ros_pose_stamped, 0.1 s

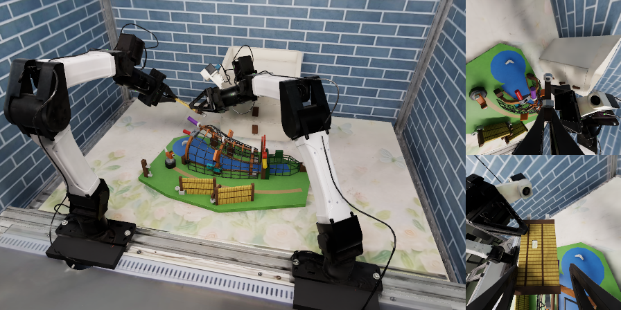R 396 133 195, -18 93 -32, 82 -4 -58, 75. L 375 206 230, 57 -50 -65, 52 -39 76, 8. Camera -467 -153 704, 77 15 -62, 20 -98 0
right_pose: {position: {x: 0.3958, y: 0.1333, z: 0.1949}, orientation: {x: -0.690, y: -0.428, z: -0.207, w: 0.546}}
right_gripper: {position: 0.0753}
left_pose: {position: {x: 0.3747, y: 0.2056, z: 0.2298}, orientation: {x: 0.819, y: 0.395, z: 0.163, w: 0.384}}
left_gripper: {position: 0.0083}

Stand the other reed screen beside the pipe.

right_pose: {position: {x: 0.4073, y: 0.0960, z: 0.2339}, orientation: {x: -0.711, y: -0.412, z: -0.203, w: 0.533}}
right_gripper: {position: 0.0750}
left_pose: {position: {x: 0.3350, y: 0.1894, z: 0.2297}, orientation: {x: 0.799, y: 0.490, z: 0.038, w: 0.346}}
left_gripper: {position: 0.0000}
